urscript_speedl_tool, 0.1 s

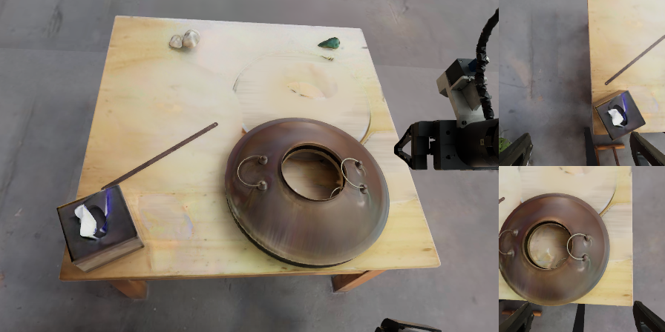R 312 419 289, -10 87 48, 99 6 10, 91. L -352 383 266, -1 87 49, 100 0 2, 90. Camera 704, 8 86 50, 100 -9 0

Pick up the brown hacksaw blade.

speedl(in_tool([0.004, -0.083, 0.050, 0.30, 0.23, -0.21]), a=5) # right
rq_move(16) # right
speedl(in_tool([-0.007, 0.079, 0.145, -0.25, 0.07, 0.28]), a=5) # left
rq_move(24) # left
